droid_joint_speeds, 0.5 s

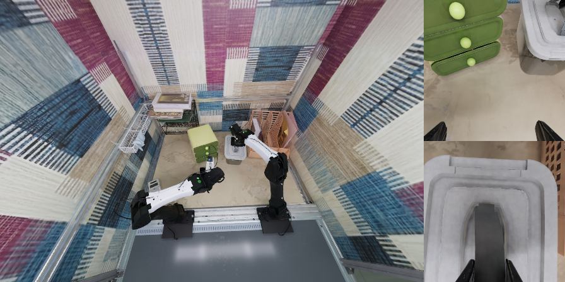R joints 28 118 112 -59 18 32, 461 -124 171, 48 -9 -87, -14 -99 2, 24. L joints -63 70 53 -34 -40 -42, 237 80 198, 77 -14 -62, -14 -99 6, 82. Camera -118 75 925, 63 0 -78, -3 -100 -2

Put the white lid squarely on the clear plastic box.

[0.00, 0.00, 0.01, -0.01, 0.00, 0.01, 0.38, 0.00, 0.00, 0.00, 0.00, 0.00, 0.00, 0.09]
